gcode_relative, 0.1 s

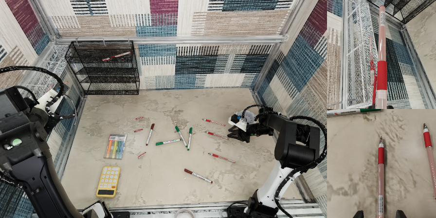R 370 -300 63, 28 69 -67, 92 -38 -1, 32. L 258 425 447, 80 32 -50, -20 -65 -74, 12. Camera -113 56 880, 63 -1 -78, -3 -100 -1

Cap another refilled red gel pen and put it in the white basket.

T1 G91 G1 X-0.2 Y0.8 Z-0.3 A0.2 B0.1 C0.1 S31.7
T2 G91 G1 X-0.3 Y9.8 Z2.0 A0.3 B0.2 C1.1 S0.0
